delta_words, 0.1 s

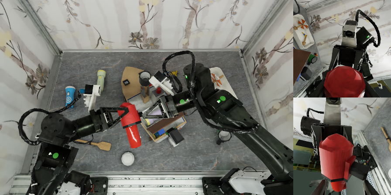R 2 520 199, -94 22 -28, 9 91 41, 54. L -69 507 203, 93 -2 36, 9 -95 -30, 56. Camera 858, 0 89 45, 100 0 0

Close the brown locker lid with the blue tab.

R right 3 up 2 near 21 tipnear 2 ccw 4 tipleft 1 open 1 L left 3 up 2 away 6 ccw 2 close 40
